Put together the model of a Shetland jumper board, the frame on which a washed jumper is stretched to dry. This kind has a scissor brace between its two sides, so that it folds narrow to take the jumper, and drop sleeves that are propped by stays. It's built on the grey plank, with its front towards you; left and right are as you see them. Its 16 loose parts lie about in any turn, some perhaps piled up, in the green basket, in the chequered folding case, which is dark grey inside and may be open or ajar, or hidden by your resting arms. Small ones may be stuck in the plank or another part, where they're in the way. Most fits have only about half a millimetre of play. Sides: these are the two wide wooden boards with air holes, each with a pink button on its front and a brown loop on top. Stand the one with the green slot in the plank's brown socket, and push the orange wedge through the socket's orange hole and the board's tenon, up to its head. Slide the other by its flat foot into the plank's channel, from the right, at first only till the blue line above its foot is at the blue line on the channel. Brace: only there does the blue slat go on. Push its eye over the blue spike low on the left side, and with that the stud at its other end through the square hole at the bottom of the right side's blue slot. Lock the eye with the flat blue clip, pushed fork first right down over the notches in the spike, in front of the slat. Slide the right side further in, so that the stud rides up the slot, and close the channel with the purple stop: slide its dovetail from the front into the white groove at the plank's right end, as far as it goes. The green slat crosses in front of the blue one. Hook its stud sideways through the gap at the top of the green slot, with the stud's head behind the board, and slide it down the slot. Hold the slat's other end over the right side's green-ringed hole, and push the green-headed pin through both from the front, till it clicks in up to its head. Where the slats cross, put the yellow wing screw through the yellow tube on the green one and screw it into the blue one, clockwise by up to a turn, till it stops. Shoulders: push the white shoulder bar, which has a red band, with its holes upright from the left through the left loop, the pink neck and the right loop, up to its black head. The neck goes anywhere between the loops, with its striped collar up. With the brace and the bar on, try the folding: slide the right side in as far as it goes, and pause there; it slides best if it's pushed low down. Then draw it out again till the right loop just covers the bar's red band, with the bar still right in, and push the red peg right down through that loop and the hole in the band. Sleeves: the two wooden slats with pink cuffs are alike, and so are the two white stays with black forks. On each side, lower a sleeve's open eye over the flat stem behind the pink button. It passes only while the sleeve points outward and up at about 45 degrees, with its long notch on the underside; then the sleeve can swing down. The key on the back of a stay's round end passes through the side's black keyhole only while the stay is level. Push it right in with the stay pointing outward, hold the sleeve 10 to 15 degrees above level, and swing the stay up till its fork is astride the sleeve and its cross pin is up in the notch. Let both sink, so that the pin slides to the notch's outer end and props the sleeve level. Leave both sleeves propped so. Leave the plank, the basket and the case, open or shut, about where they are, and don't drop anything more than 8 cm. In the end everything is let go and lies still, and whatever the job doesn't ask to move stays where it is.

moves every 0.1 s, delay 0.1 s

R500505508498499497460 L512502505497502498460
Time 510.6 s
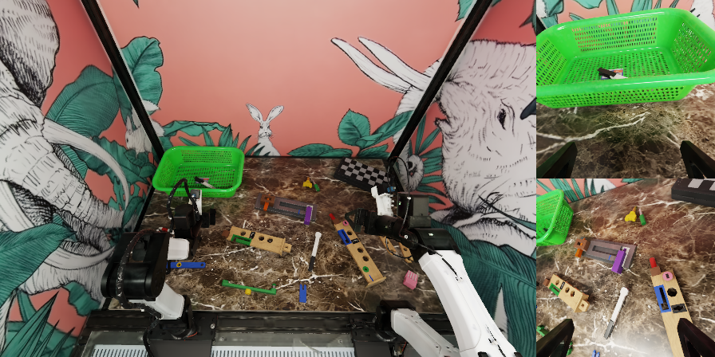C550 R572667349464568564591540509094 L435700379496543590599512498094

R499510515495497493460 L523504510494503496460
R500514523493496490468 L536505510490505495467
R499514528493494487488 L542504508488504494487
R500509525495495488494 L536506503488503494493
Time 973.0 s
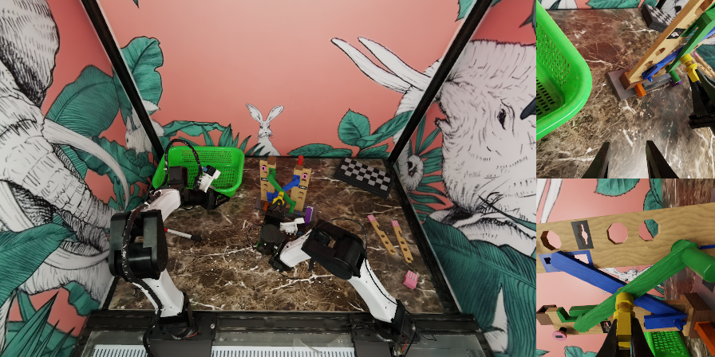C550 R511686379529498596480598508010 L461686379575554538564456436032

R498499505504498515500
R497499504502498506500
R498499505
R498499505
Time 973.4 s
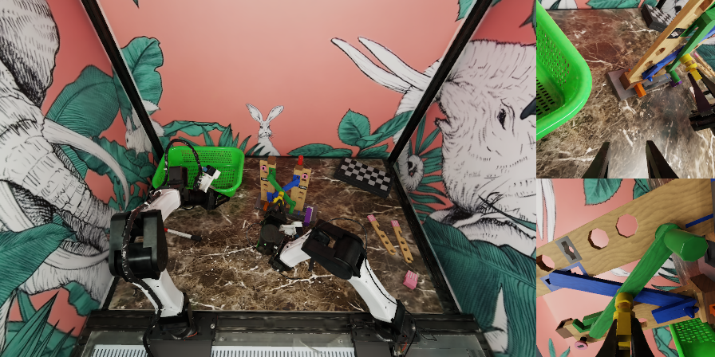C550 R511686379528498596460591513010 L461686379575554538564456436032

R497499504
R497499504
R497499504
R497499503
R497499503
R497499503
R497499503
R497499503
R497499503
R497499503
R498500502500499500500
R500500501500500500500
R500500501500500500540
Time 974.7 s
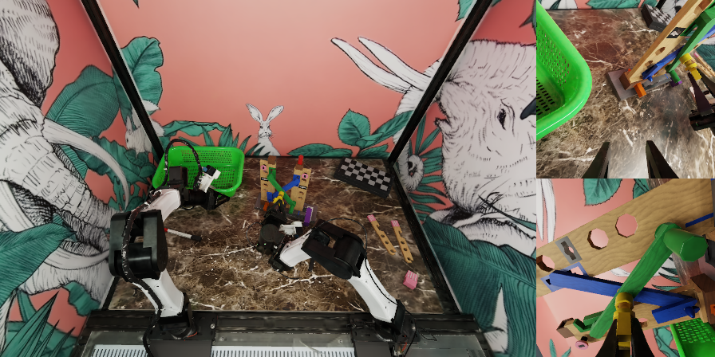C550 R511686379528498596460590514010 L461686379575554538564456436032

R500500501500500500540
R503500499500502501526
R507501496499504501500
R507501495499504501500
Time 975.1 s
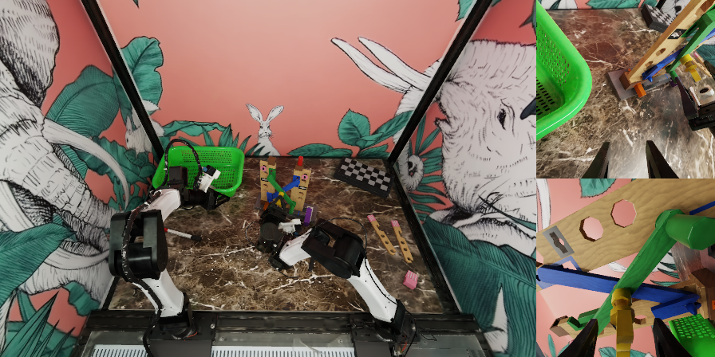C550 R509686381524498597460591512050 L461686379575554538564456436032

R507501495500504501500
R507500495500504501500
R507499496500503501500
R505500497494503479500
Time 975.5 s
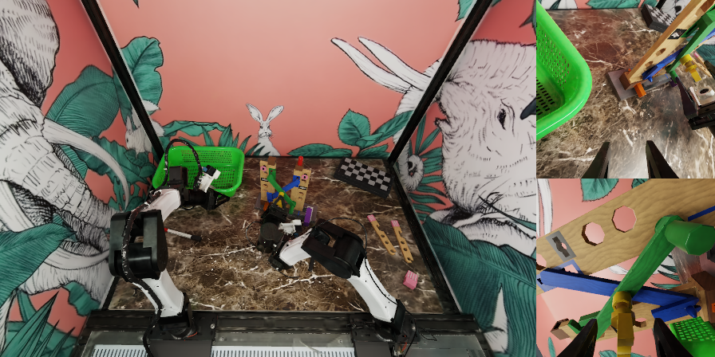C550 R511686380527498596460591513051 L461686379575554538564456436032

R502499498488502457500
R500497499483502440500
R499497500480502430500
R498497499479502425500
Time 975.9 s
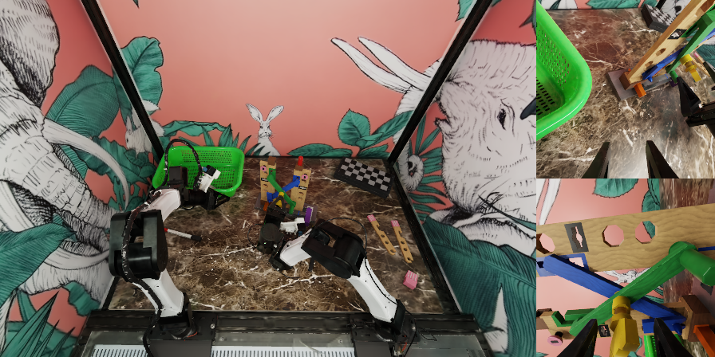C550 R512687380529499596504600500051 L461686379575554538564456436032

R498496499478502422500
R498496500478501422500
R497496500478501421500
R497496499477501421500
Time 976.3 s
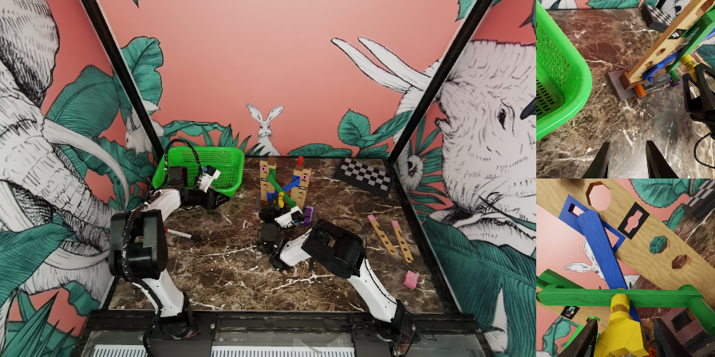C550 R512687380530498595562576482051 L461686379575554538564456436032

R497496499477501420500
R497496499478501420500
R497494499478501421500
R497493499478501421500
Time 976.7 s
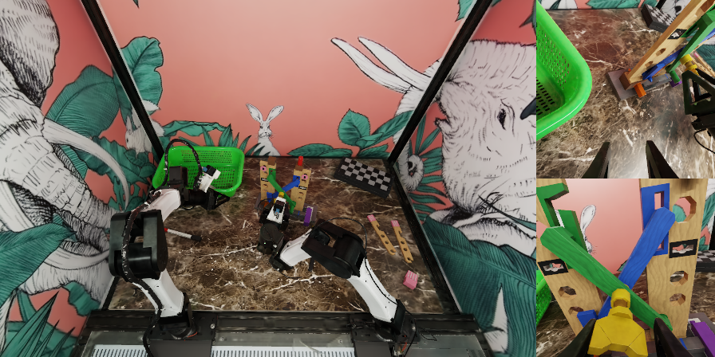C550 R512688380530497595595507470051 L461686379575554538564456436032

R496493499479501422500
R496492499479501422500
R496492499479501423500
R496492499485500445500
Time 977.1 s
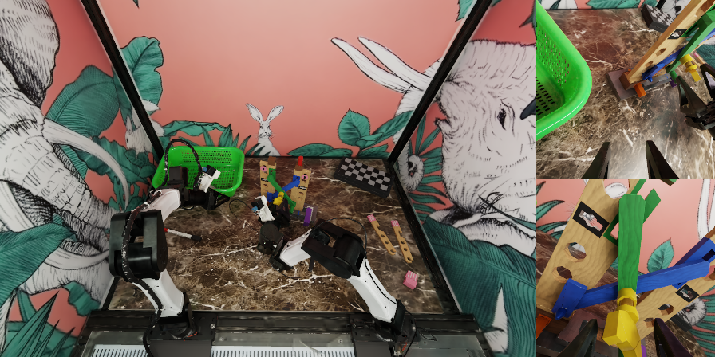C550 R513688380529497596570433476051 L461686379575554538564456436032

R496492499491499467500
R496492499496499484494
R496491499499498493494
R496490499501498498488
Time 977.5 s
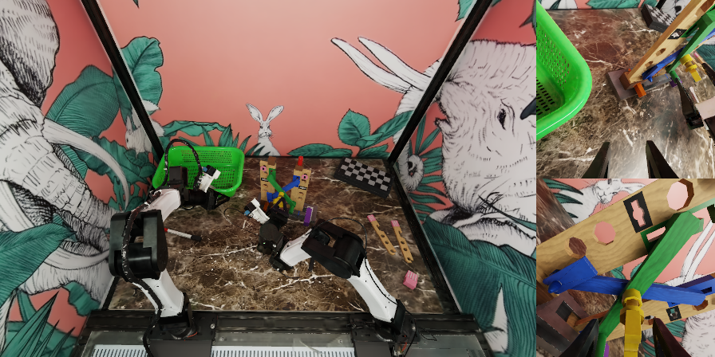C550 R513688380529497596540410485047 L461686379575554538564456436032

R496490499501498501488
R496490499502498502488
R496490499502498503488
R497492499502498503488
